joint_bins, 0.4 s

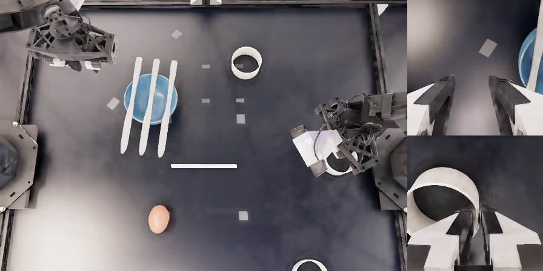R joints -14 -15 60 -1 46 -39, 47 -279 32, 0 -1 -100, 90 44 -1, 3. L joints 37 -8 30 0 69 -47, 182 235 137, 0 0 -100, -10 -100 0, 30. Camera -156 -9 810, 28 1 -96, 0 -100 -1

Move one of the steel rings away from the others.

128 128 128 129 128 128 120 128 128 128 128 128 128 125
